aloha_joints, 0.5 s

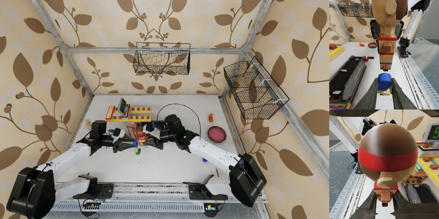R joints 42 75 48 -3 -44 -21, 199 26 231, 0 94 -35, 100 -1 -3, 31. L joints -12 68 31 -7 74 41, 200 98 194, 0 -98 -20, -100 -1 4, 30. Camera -112 -76 867, 63 1 -78, 1 -100 0
[-0.211, 1.182, 0.535, -0.127, 1.296, 0.717, 0.32, 0.731, 1.314, 0.840, -0.048, -0.770, -0.360, 0.33]

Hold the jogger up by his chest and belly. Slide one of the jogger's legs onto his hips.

[-0.206, 1.167, 0.545, -0.125, 1.324, 0.733, 0.06, 0.731, 1.301, 0.851, -0.045, -0.776, -0.370, 0.06]
